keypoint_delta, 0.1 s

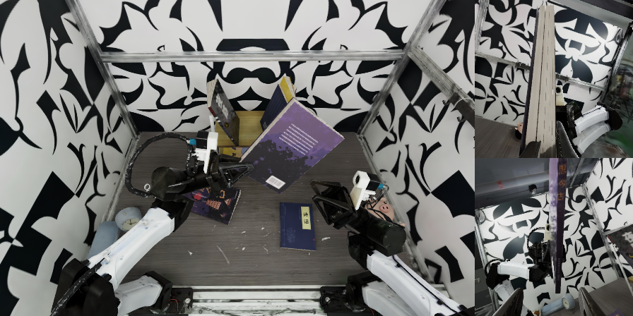R 196 515 303, -83 -48 28, 13 32 94, 54. L 26 458 341, 94 -33 6, -3 -27 -96, 9. Camera 891, 0 78 62, 100 0 0

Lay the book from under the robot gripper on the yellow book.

R499499499509486497507492505 L501516497503508500504505482
